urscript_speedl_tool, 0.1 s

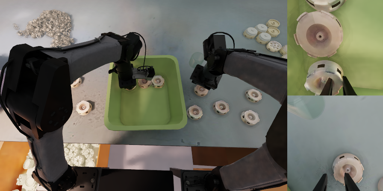R 247 526 318, 12 95 29, 88 3 -48, 30. L -67 543 311, 7 100 0, 16 -1 -99, 19. Camera 578, -1 90 43, 100 1 0

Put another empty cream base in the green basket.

speedl(in_tool([-0.020, 0.009, 0.056, -0.08, -0.14, 0.00]), a=5) # right
rq_move(171) # right
speedl(in_tool([0.001, -0.012, 0.033, -0.06, -0.06, -0.05]), a=5) # left
rq_move(242) # left
